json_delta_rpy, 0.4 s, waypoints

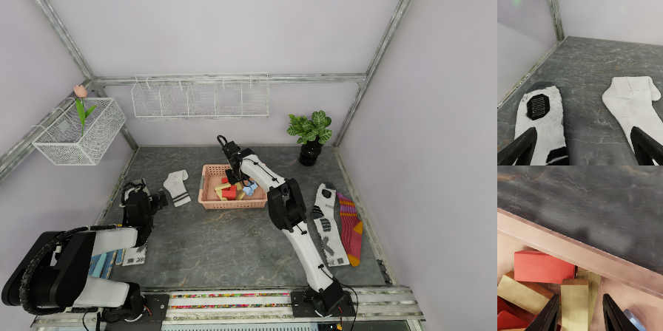R 487 -12 36, 29 14 -95, 38 -93 -2, 44. L 381 351 88, 86 33 -39, 33 -94 -6, 94. Camera -50 -63 790, 64 -1 -77, -2 -100 0

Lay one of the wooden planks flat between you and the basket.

{"right": {"position": {"x": -1.0, "y": -0.5, "z": -1.7}, "rotation": {"roll": -0.4, "pitch": 0.1, "yaw": 0.0}, "grip": 0.00}, "left": {"position": {"x": 0.0, "y": 0.0, "z": 0.1}}}
